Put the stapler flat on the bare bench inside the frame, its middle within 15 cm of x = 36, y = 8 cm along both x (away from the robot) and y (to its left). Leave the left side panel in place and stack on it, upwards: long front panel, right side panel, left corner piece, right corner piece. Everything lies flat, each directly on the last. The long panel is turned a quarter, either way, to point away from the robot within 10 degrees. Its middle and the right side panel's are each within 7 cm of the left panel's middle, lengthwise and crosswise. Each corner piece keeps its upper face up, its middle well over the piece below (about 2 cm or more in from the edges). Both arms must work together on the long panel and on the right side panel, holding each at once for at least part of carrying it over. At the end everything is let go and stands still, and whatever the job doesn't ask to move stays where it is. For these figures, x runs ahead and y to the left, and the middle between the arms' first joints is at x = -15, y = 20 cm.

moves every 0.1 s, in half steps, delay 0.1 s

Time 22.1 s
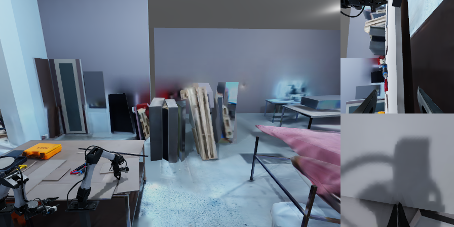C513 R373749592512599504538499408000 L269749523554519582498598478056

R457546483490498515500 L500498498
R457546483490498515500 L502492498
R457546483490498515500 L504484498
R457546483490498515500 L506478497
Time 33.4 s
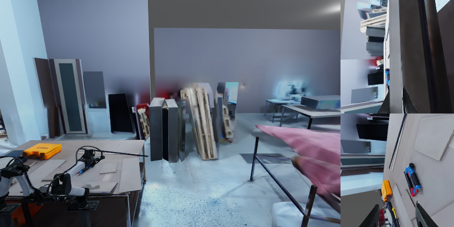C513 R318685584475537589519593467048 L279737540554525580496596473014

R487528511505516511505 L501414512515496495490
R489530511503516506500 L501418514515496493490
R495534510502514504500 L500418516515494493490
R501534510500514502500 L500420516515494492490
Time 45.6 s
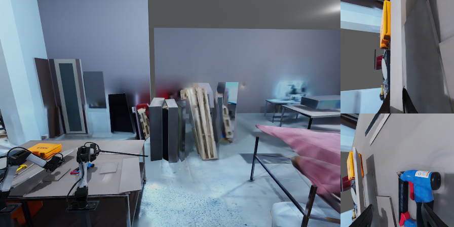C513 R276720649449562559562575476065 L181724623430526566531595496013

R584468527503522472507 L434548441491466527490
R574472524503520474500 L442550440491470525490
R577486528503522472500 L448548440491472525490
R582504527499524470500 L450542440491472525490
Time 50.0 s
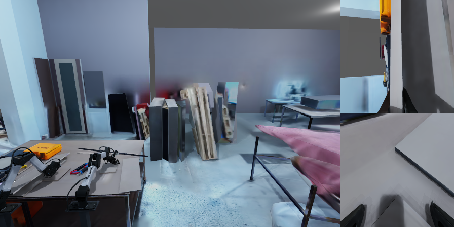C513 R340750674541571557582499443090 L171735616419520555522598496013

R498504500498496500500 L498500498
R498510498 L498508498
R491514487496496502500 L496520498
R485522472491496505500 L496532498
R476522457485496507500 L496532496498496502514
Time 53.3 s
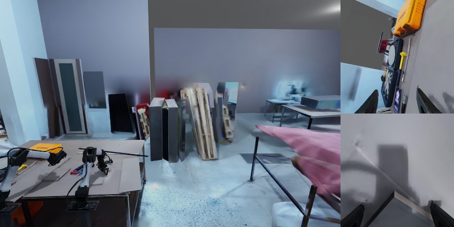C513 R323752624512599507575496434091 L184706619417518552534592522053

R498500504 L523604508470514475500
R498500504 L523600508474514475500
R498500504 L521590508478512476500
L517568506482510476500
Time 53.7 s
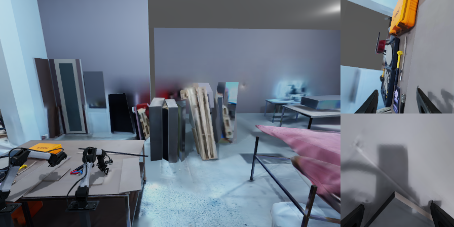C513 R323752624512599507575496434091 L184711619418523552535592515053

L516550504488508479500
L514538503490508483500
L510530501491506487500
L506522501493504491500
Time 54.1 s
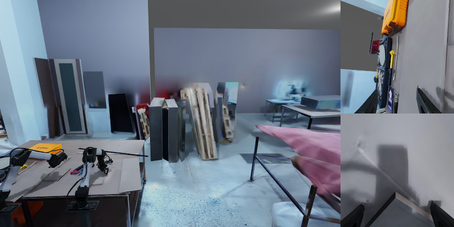C513 R323752624512599507576496435091 L186717620421530553542590511053

L504514500494502495500
L502508500
hold
hold
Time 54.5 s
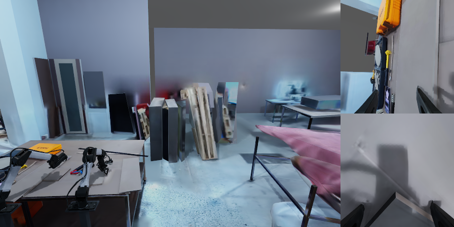C513 R323752624512599508576496435091 L186719620423535553545589507053

L500494500
L500494500
L500494502
L500494502
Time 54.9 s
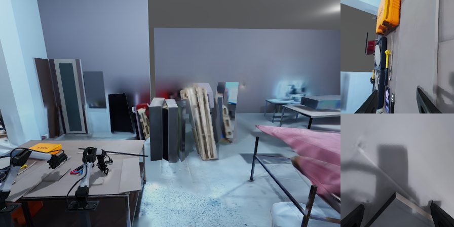C513 R323752624512599508576496435091 L186720619423535553545589507053

R500496498497496506500 L503496508503500494500
R501492494493494511500 L507500515501500488500
R499490490488492517500 L515508530499502474505
R501488488488492519500 L522514542498502460505
R499492494492494515500 L525520549497502449505
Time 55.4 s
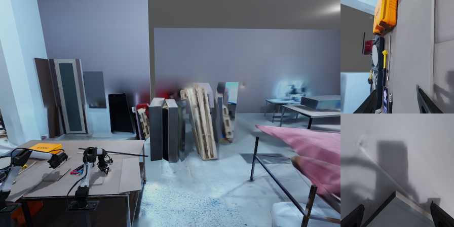C513 R324751624508600505578496437091 L188721621425540553550587505056

R494496495495494512500 L527526551496502443500
R490498495497496510500 L531530551494502441500
R493498493497498508500 L535530552494502439500
R495498491497500506500 L535530550494502439505
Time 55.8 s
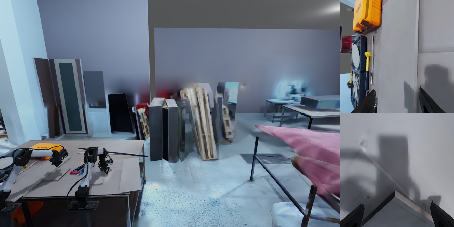C513 R324750624505600503579498439091 L190724628437559550569572503059

R497498492497500506500 L537528550494504439505
R499498494 L539528548494504439505
R501498494 L541528549494504439500
R500498496 L543528549494504439505
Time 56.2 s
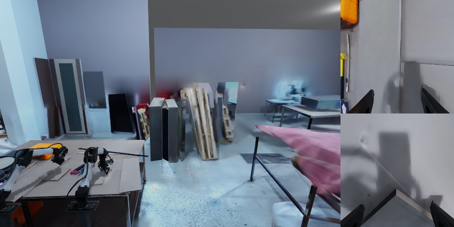C513 R323750624502600502579500439091 L193729635455576547587550501066

R500498496 L543526549492506439500
R500498496 L543532549492506439500
R500498496 L543536549494506439500
R500498496 L537526532497506453500
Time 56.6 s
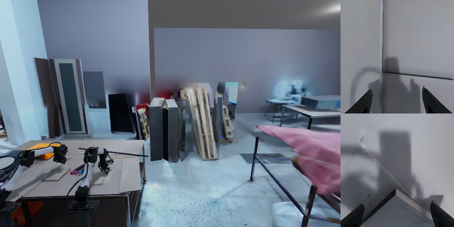C513 R323750623502600502579500439091 L197734643478587544597524500069

R500498496 L532528521498506466500
L530524519499506474500
L528524523502504478500
L520522522502504482500
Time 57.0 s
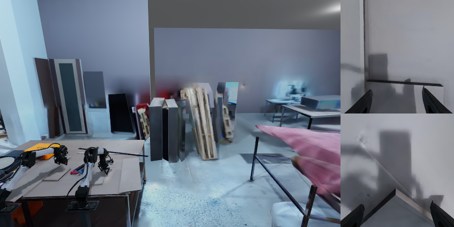C513 R323751623502600502579500439091 L200741645492591540600509499069

R500496500 L512516521504502484500
R500494500 L510506519503502486500
R500494502 L508502519505502488500
R500494502 L508504517505502492500
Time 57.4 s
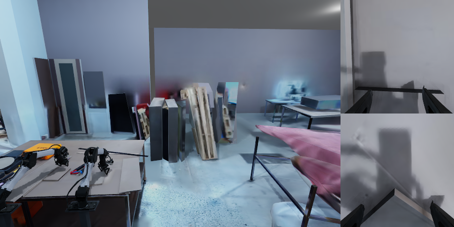C513 R323751623502600501579500439091 L201745646496592539600504499069

R500494502 L508508515505502492500
R500494502 L507512513505502494500
R500494502 L507510511503504494500
R500494502 L504510504
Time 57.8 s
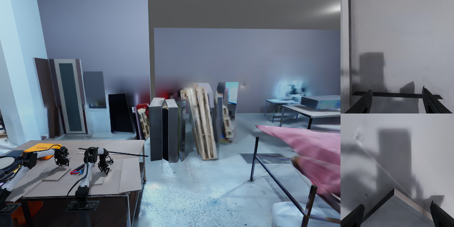C513 R323751623502600501579499439091 L202745648498591541600503499070

R500496502 L504512500
R500496502 L504508502
R500496502 L502506502
R500496502 L502506502
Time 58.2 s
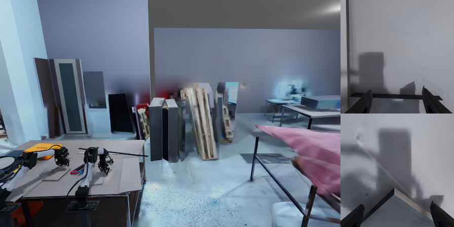C513 R323751623502600501579500439091 L202746648499591541600502499069

L500506502
L500504500
L502504498
hold
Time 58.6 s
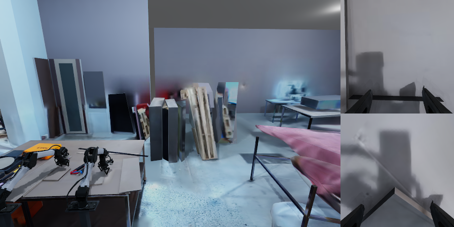C513 R323750623502600502579500439091 L202747649500591541600501499070

hold
hold
hold
hold
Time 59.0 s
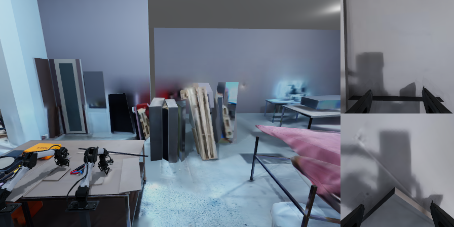C513 R323750623502600502579500439091 L202747649500591541600501498070

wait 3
R498502496
R497506492
R494506481
R490506477
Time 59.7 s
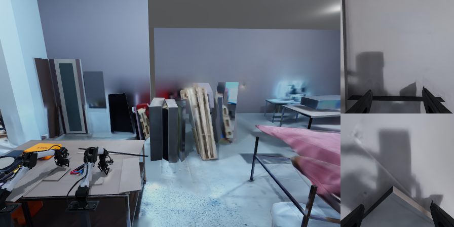C513 R323751622502600501579499439091 L202747648500591541600501498070

R483504468498504500500
R478504460
R469506449496504502500
R466508442
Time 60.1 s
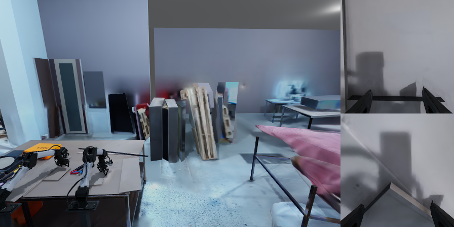C513 R322750617502600502578500438091 L202747648500591541600501498070

R463508434496504502500
R461510430496506502500
R457512427494510503500
R457514427494510503500
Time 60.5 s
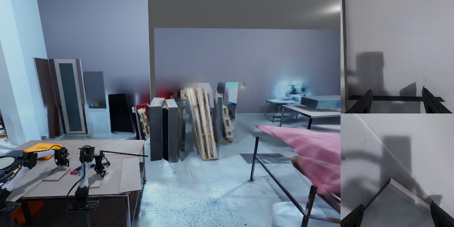C513 R318749608502600503578500437091 L202747648500591541600501498070

R455518429494512503500
R455518429494514503500
R453518429494514503500
R453518429496516504500
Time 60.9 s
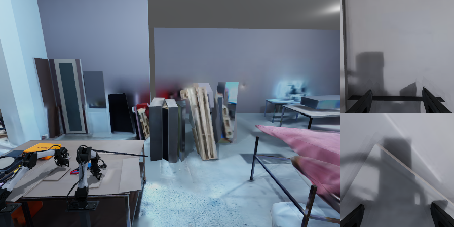C513 R312749596502600502575500434091 L202747648500591541600501498070

R451518429494516503500
R451518429494516503500
R449518432494514503500
R449520432494514503500
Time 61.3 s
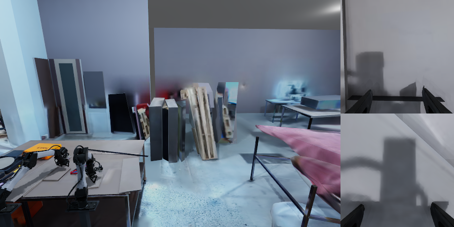C513 R306749588503600503572500431091 L202747648500591541600501498070

R449520434492514503500
R449520434492514503500
R457518445492512503500
R467518454492512503500
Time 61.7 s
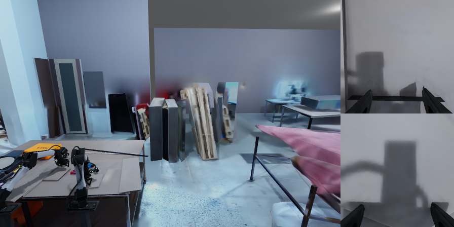C513 R299749580503600503570500428091 L202747648500591541600501498070

R483516470494510503500
R492514481494508501500
R501500490494506499500
R508488499496504500500
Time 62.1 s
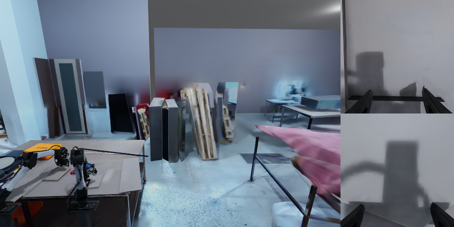C513 R297749577503600503567500426091 L202747648500591541600501498070

R511464507
R508440519
R514422538
R523414549506500505500
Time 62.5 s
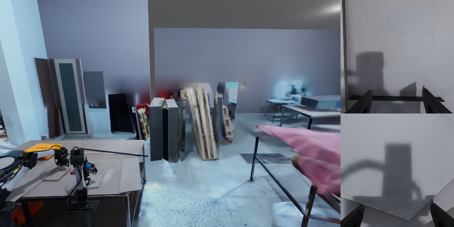C513 R300743575505600499566496425091 L202747648500591541600501498070

R525426547506498503492
R520438542506496503492
R511458531504494502495
R509470525
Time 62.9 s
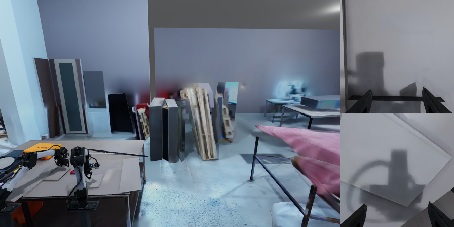C513 R304732580504600500565498424084 L202747648500591541600501498070

R504482519
R500488516
R498492516
R499492514
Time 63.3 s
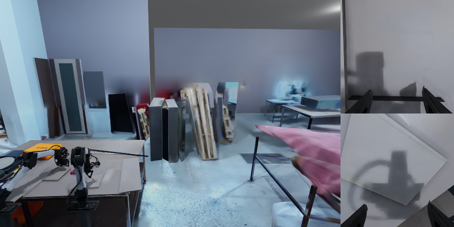C513 R305730581504600501566498425083 L202747648500591541600501498070

R499494514
R499494514
R499496510
R497500506
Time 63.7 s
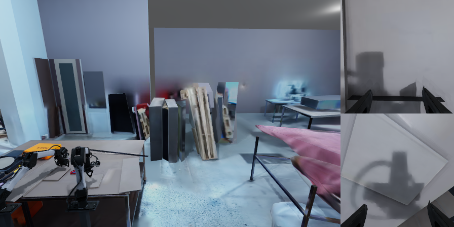C513 R305728582503600502566499425083 L202747648500591541600501498070

R498504502
R498504500
R498506500
R498506500
R498506500
R500506498
R500506498
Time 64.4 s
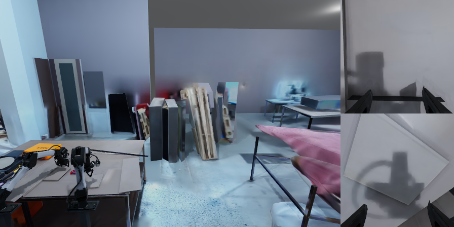C513 R305728583503600502567500425083 L202747648500591541600501498070

hold
hold
R505506509
R510508517498498502500
R522516540496492504500
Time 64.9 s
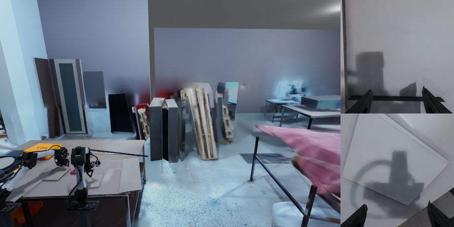C513 R305729583503600501567499425083 L202747648500591541600501498070

R532520560497488506500
R525516549498488504500
R525518551498484504506
R524516561497482506506
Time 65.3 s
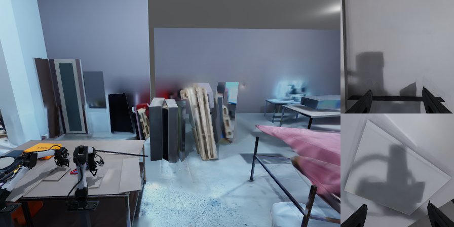C513 R310732591501600498568498427084 L202747648500591541600501498070

R535522570497482508500
R537532566495480508500
R534534564495480508500
R526532557495480506500
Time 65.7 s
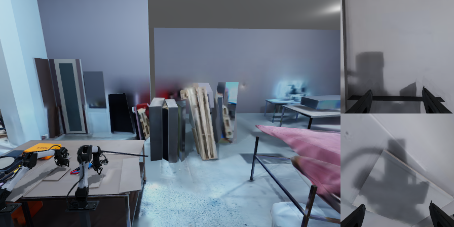C513 R316737603498600496573499431088 L202747648500591541600501498070

R514522538498484504500
R508524523500488504500
R503526514500492502500
R503532512500494502500
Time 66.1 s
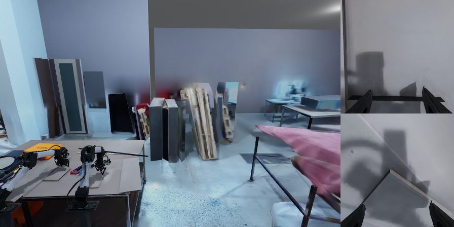C513 R320741609497600494577498437088 L202747648500591541600501498070

R503532512
R503526512
R503520508
R501520506
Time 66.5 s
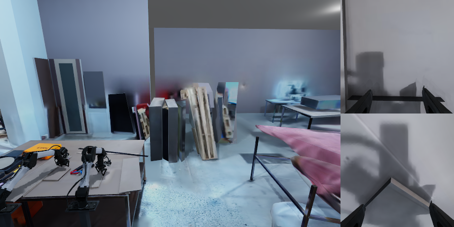C513 R320746610497600493578498438088 L202747648500591541600501498070

R500520504
R500524502
R498524498
R499522494
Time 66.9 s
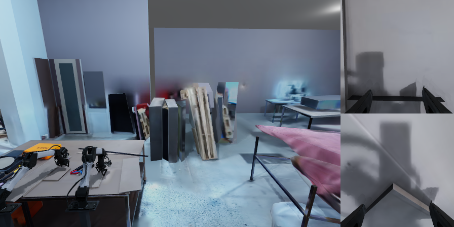C513 R320747612496600495579500438088 L202747648500591541600501498070

R499520490
R499518488
R499518488
R499518488
R499518488
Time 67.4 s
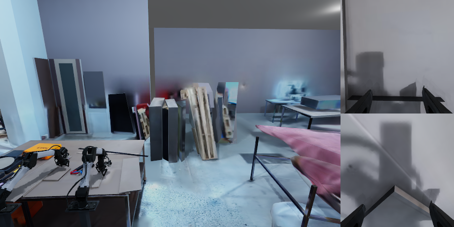C513 R320748613496600496579500438088 L202747648500591541600501498070

R499516486494500501500
R501510490
R501504494
hold
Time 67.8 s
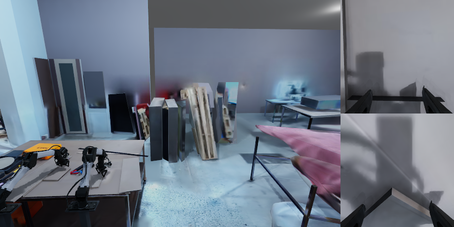C513 R320750611496600494579499438088 L202747648500591541600501498070

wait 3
R496502498
R492506495
R485506486500498500500
R480502482
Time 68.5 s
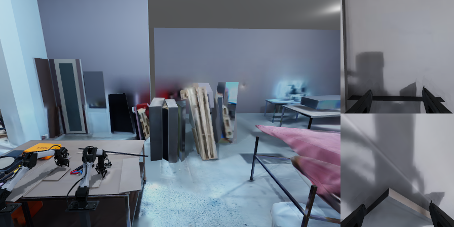C513 R320751610496600492579498438088 L202747648500591541600501498070

R475496469500500502500
R471492455
R465492446498502502500
R463492446
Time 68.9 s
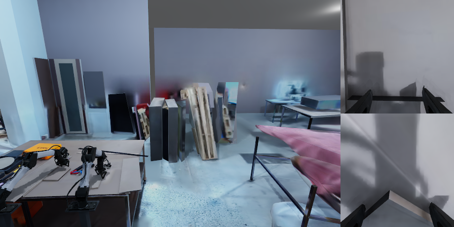C513 R319752607496600494579500438088 L202747648500591541600501498070

R463492450498506502500
R463492452498508502500
R463492452498508502500
R463492452498510504500
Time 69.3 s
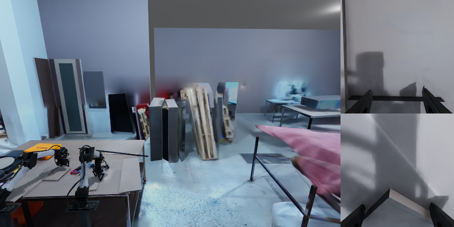C513 R316752599496600493578499437089 L202747648500591541600501498070

R461492452500510504500
R461492454500510504500
R459492451498510504500
R459492453498512504500
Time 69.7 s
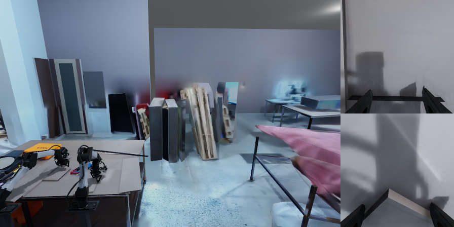C513 R314752593496600493575499434089 L202747648500591541600501498070

R457492453500512504500
R457492453500512502500
R457492453500512504500
R456492455500512504500
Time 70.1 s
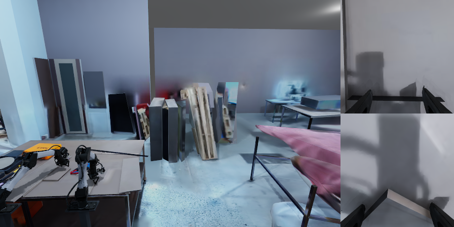C513 R310752587496600493572499431089 L202747648500591541600501498070

R456492457500512504500
R454492457500510504500
R454492457500508504500
R454492457498508504500
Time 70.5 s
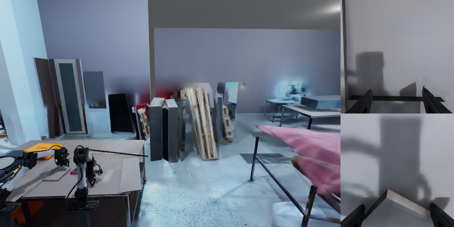C513 R306752581495600494569499428089 L202747648500591541600501498070

R458492461498506504500
R461492466500506504500
R474490477
R483488488502504502500
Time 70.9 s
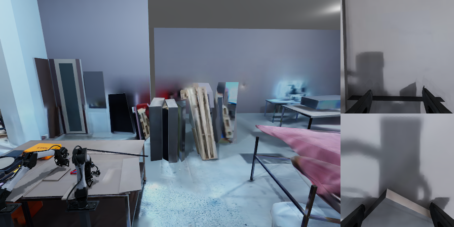C513 R302752577495600493568498427089 L202747648500591541600501498070

R494476499
R501464506504504500500
R505438513
R505414525508502501500
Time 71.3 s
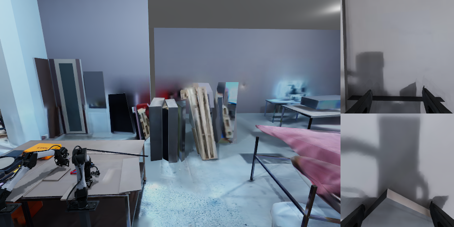C513 R302751574496599490568495426089 L202747648500591541600501498070

R511394547516502504500
R520386562520500504500
R522396561520498504494
R520408554518498504494
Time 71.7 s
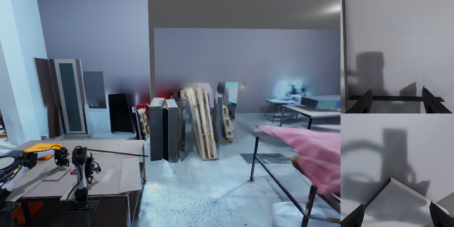C513 R306740577497599487566493425088 L202747648500591541600501498070

R514426542516496504500
R508440537516496502500
R501454528516496502500
R499462524514498501500
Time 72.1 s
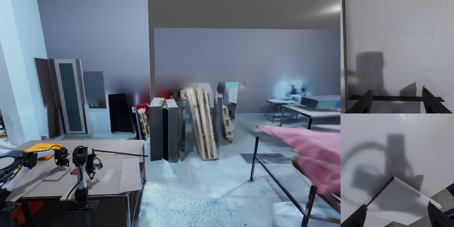C513 R308733580496599488567494426084 L202747648500591541600501498070

R500464522514500501500
R500464522514500501500
R498464522514500501500
R498466522514500501500
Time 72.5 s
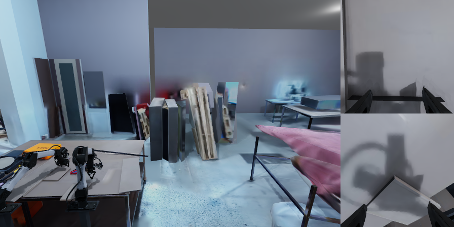C513 R308733581496599489567495426084 L202747648500591541600501498070

R498470516512500501500
R499480510508500501500
R502490504
hold
